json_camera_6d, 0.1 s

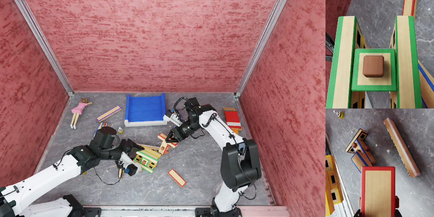R 31 143 830, -71 52 47, 47 -15 87, 31. L -104 200 770, 78 21 59, -40 89 22, 62. Camera 893, 0 -64 -77
{"right": {"position": [0.031, 0.143, 0.830], "rotation": [-0.525, -0.839, 0.144, 0.472, -0.146, 0.870], "gripper": 0.031}, "left": {"position": [-0.104, 0.200, 0.770], "rotation": [0.476, 0.412, -0.777, -0.402, 0.888, 0.224], "gripper": 0.062}}

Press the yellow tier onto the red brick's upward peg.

{"right": {"position": [0.008, 0.149, 0.828], "rotation": [-0.529, -0.841, 0.113, 0.370, -0.108, 0.923], "gripper": 0.000}, "left": {"position": [-0.098, 0.198, 0.760], "rotation": [0.440, 0.482, -0.757, -0.375, 0.865, 0.333], "gripper": 0.021}}
